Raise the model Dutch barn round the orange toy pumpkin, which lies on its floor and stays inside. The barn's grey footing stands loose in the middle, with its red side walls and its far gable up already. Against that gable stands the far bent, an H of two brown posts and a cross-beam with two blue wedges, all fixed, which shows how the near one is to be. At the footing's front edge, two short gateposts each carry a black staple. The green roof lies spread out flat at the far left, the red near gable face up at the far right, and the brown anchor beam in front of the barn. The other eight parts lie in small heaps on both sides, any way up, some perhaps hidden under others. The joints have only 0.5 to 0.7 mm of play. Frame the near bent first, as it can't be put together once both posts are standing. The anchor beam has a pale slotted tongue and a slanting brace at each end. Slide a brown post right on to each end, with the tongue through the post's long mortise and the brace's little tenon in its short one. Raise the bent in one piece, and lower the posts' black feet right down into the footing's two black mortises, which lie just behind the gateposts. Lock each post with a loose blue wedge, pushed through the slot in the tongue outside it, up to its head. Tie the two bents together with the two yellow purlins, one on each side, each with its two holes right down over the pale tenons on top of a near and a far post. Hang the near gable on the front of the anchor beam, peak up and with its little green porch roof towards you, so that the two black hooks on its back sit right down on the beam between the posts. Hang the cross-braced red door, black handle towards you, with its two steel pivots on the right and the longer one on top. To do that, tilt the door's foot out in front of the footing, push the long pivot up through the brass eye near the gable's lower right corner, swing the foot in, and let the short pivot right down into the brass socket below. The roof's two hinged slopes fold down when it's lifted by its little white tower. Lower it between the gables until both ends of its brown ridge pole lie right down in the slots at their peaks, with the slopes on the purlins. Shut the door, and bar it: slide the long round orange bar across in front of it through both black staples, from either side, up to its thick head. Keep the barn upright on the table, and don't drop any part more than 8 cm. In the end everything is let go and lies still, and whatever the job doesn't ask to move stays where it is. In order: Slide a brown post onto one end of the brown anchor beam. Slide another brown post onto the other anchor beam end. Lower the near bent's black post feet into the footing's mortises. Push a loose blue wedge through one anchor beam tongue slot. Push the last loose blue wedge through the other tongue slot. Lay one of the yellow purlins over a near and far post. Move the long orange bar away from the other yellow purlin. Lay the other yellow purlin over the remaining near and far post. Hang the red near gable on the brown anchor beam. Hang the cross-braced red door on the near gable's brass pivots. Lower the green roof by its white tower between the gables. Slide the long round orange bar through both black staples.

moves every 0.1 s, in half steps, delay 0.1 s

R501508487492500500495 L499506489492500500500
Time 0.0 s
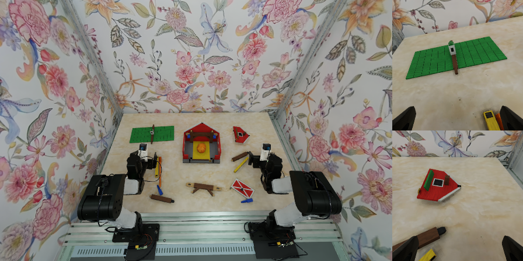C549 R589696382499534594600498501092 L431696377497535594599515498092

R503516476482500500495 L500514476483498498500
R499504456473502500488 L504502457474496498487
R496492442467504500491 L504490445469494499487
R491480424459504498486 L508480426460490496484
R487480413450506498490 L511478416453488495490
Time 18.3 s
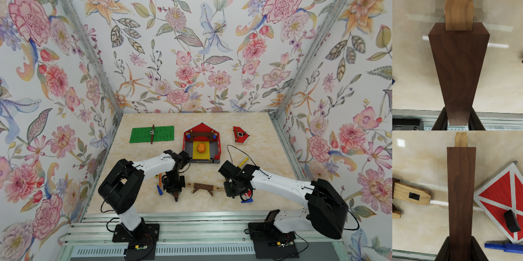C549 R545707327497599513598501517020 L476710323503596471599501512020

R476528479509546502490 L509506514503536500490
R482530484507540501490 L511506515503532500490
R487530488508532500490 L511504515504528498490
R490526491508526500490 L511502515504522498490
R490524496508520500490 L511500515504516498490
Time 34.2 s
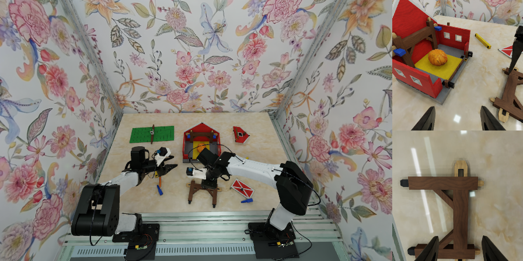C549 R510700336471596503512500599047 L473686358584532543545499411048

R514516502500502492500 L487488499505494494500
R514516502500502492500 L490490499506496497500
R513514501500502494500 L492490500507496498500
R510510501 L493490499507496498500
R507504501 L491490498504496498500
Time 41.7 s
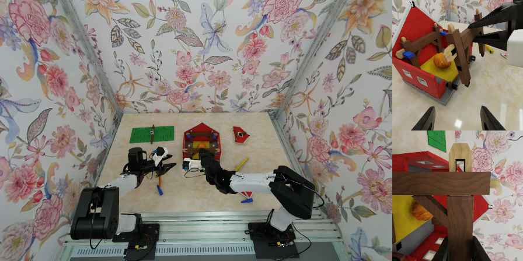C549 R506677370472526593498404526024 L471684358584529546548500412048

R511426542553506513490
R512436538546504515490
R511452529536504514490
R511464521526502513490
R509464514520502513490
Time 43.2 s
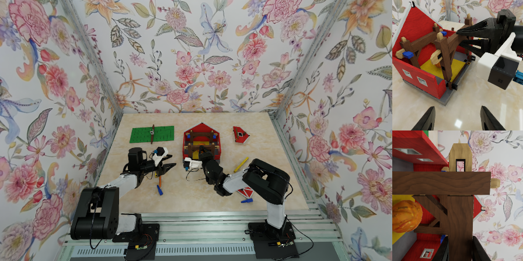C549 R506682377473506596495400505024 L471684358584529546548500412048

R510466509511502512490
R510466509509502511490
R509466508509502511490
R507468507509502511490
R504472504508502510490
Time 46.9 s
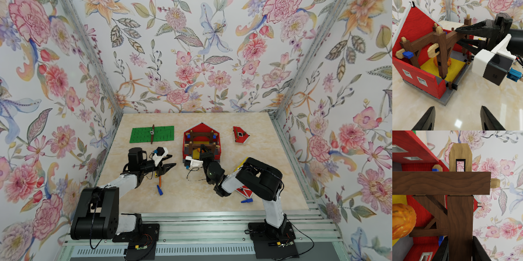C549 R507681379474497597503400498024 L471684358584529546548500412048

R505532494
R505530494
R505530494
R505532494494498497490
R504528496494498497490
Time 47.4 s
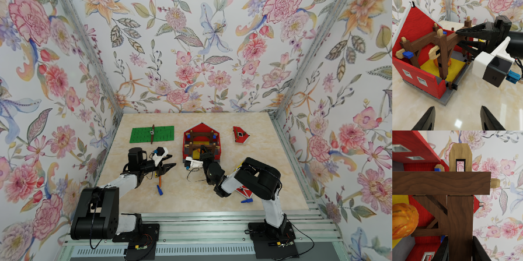C549 R508683379474497597503400498024 L471684358584529546548500412048

R500518497
R499508499
hold
hold
hold
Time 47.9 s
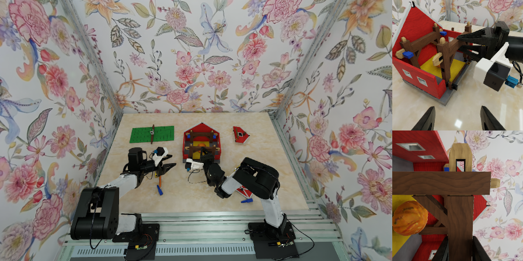C549 R508686378474500596502400500024 L471684358584529546548500412048

hold
hold
R499500499
R497500497500498497490
R496502496
R496500496
R496500496
R496500499
hold
hold
R496500499
R496500499
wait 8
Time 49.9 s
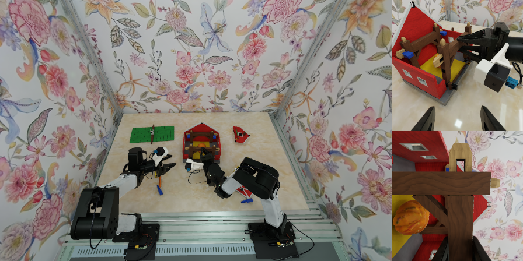C549 R508686378473500596501400501024 L471684358584529546548500412048

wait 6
R500502500
R499506499
R499510499
R497512497499498499490
R499512499
R499508499
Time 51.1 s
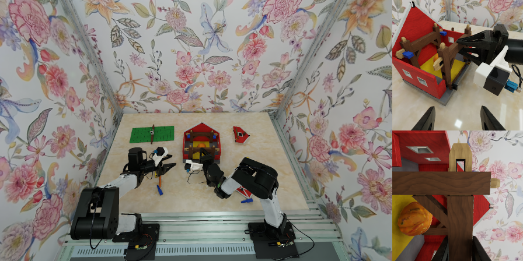C549 R507688378473501596500400501024 L471684358584529546548500412048

R501512499
R501510499
R504512501
R506514503501500501490
R506518503
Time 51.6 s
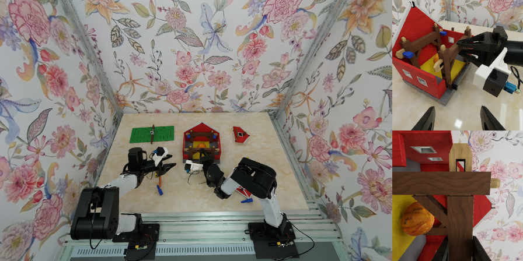C549 R507689378473501596500400501024 L471684358584529546548500412048

R506522503
R506516503
R506510503
R506504503
R506504503
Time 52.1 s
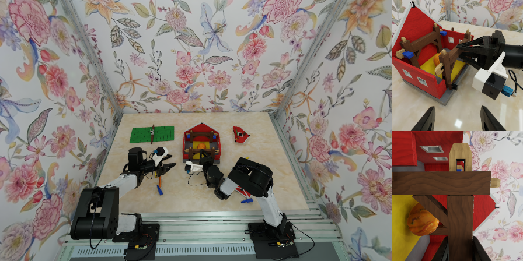C549 R507691378473501596500400501024 L471684358584529546548500412048

R506504503
R506504503
R504504501
R503504500
R503504500
R503504500
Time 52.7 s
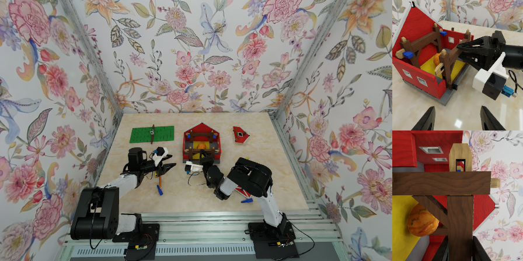C549 R507691378472500596500400500024 L471684358584529546548500412048

R503504500
R503504500
R503504500
R503504500
R503504500
R503504500
R503504500
R503504500
R503504500
R503504500
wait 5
R498492496 L500508500496496502500
R495480493500500503490 L501514499489490503500
R497482494 L494522495479478505500
R498480496 L485526489472468507500
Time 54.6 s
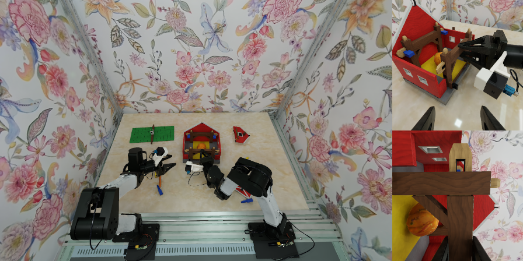C549 R508691378472500596501400500024 L471685358583530548550499414048

R498480496501502501514 L481528483466460507500
R498480496503502503508 L478532480462454509500
R500490500500502500513 L476536476461452510500
R502496504500502500505 L472540475458452511500
R498484496503502503507 L469540475458450511500
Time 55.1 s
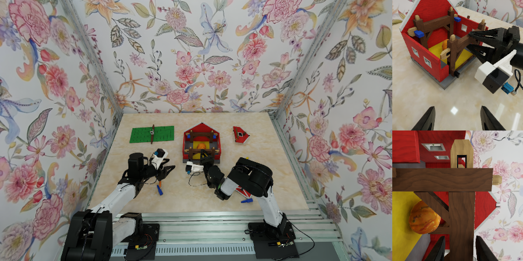C549 R508692378472501596500400501035 L469686354570541559567490427048

R494468489505502507500 L468542473458450511500
R495470479505502507500 L469532475464450510495
R496470472505502507500 L468520479468448509495
R498470460503502506500 L466518478468448509495
R501468455502504504500 L465516479468448509500
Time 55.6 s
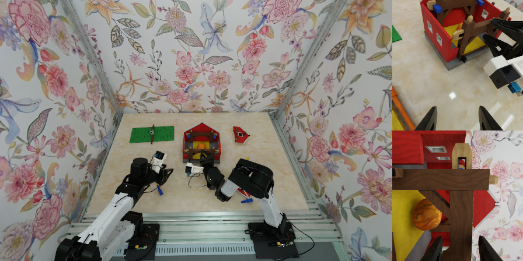C549 R508692375473502596499400502040 L466688348553555565583482448043

R499458453502504504500 L464512481471448509500
R498452455500502503500 L465506482474448508500
R505462459493500499500 L465512479472448510500
R512474460486498495500 L463518478471448511500
R528502458473496491500 L462516476471448511500
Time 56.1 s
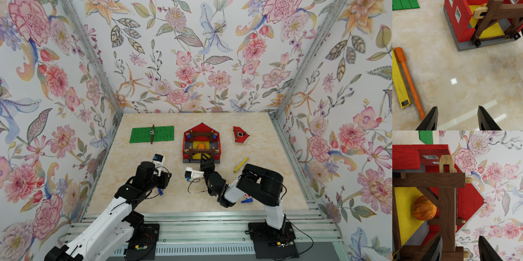C549 R509686366472503596499400503040 L464691342535569564594479472042

R539530454462494485500 L463512475474448511500
R554548452454492483500 L465506476478450510500
R560556449451490483500 L466508475478452510500
R546550458458492487500 L468504482483458509500
R549548455457490485500 L471502482483460509500
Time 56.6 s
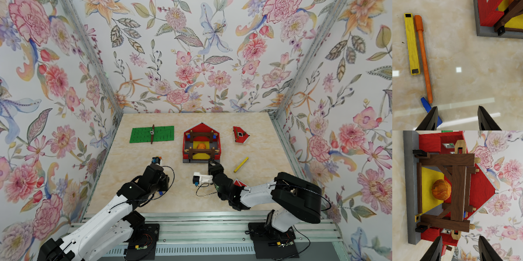C549 R518686357470524592494403524040 L461694336518580558598480498042

R556548450454490485500 L472500480481460509500
R547538457463492488500 L477498487486466509500
R550534451461490489500 L477500484485464511500
R555540445455488487500 L476502479482462511500
R547534454464490489500 L479496484488470511500
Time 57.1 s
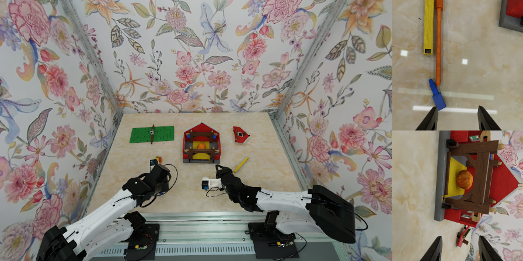C549 R528690349467545583490411544040 L459696332505588548597484518042

R550528448461488492500 L478496483486468509500
R554536441456486489500 L475498477484466512500
R565532432450484490500 L477500474479462514500
R564528426449480491500 L479500473477460514500
R560526422449478491500 L479502478479464514500
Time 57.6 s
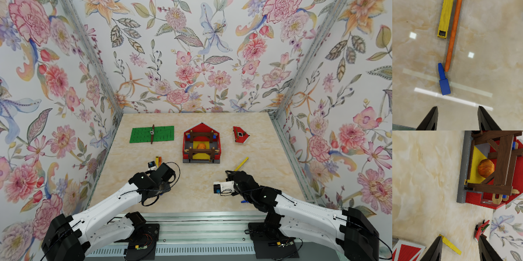C549 R540692342465562570487422562040 L459697328496593536593490536042

R555520421447474493500 L479504481482466514500
R550510421452472494500 L482508487488476511500
R547508421453470495500 L485510492492482509500
R546506420453468495500 L487510496495490509500
R546504423455468497500 L489512498498494509500
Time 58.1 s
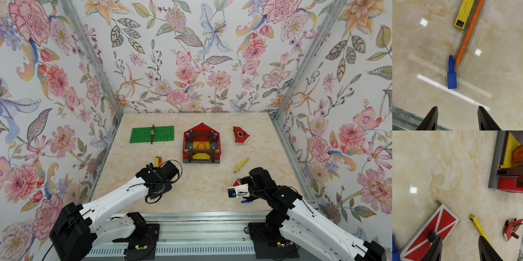C549 R554694332463579549484443580040 L458698327489596527586496551042

R545500430459470498500 L490512499498496509500
R542500433463470499500 L490514499498498509500
R537498442467472500500 L486520498498498509500
R531496450473476500500 L484522497498498509500
R523494459477478501500 L483520495496498510500
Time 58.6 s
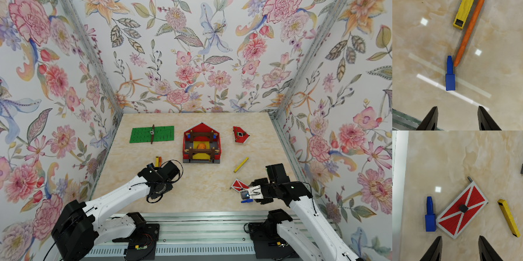C549 R567696325465589529481463591040 L458700327489596527586496551042

R519494464482480502500 L483516495496498510500
R516494471485484502500 L483514492496498510500
R510494477486486504500 L481512491496498510500
R503496481490488505500 L483508492496498510500
R502496486492490506500 L483506492496498510500
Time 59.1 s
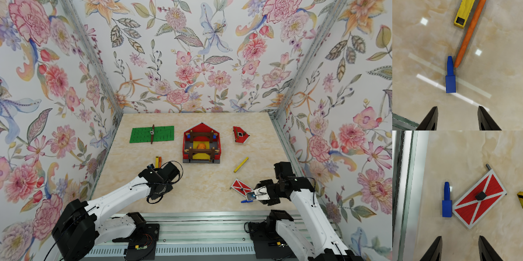C549 R573698321466592518478474594040 L458702327488596527586496552042

R497498489495490506500 L483506492496498510500
R491500489495492506500 L484506494496498510500
R488502489496492507500 L484506494496498510500
R487506491497492506500 L484504494498498509500
R485508489495492506500 L487502496499498507500
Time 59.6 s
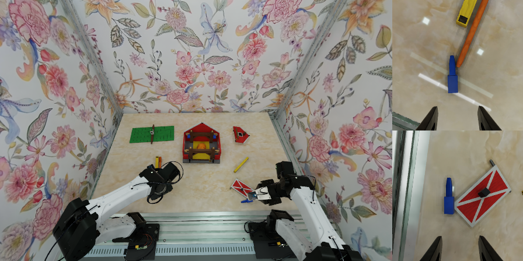C549 R575699322467593517478475594040 L457702327487596525586498552042

R485510489495492506500 L490500499
R485508487495492506500 L494500500
R485508484495492506500
R485504484495492506500
R487500485495494506500
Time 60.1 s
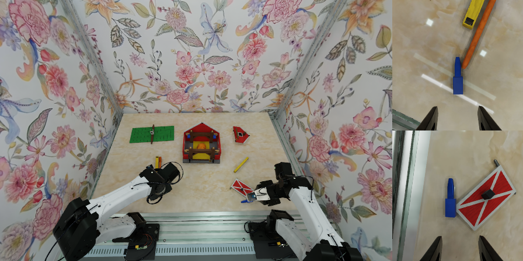C549 R574702321466593516477476594040 L456703326484596525585501552042

R487496488497494506500
R488496486496494504500
R488496486495494506500
R488498486495494506500
R489496488495496506500
R491496489496496504500
